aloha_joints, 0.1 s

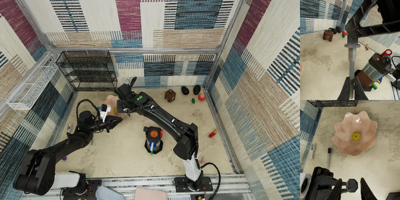R joints 51 112 121 -58 7 39, 343 74 266, 49 42 -76, 24 -91 -35, 30. L joints -12 77 32 31 56 -10, 308 99 197, 37 -92 -13, -84 -39 37, 6. Camera -132 -73 893, 64 -1 -77, -3 -100 -1
[-0.214, 1.346, 0.565, 0.549, 0.970, -0.181, 0.07, 0.888, 1.951, 2.107, -1.013, 0.123, 0.688, 0.32]

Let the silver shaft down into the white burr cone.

[-0.214, 1.346, 0.565, 0.549, 0.970, -0.181, 0.00, 0.889, 1.949, 2.109, -1.012, 0.128, 0.690, 0.33]
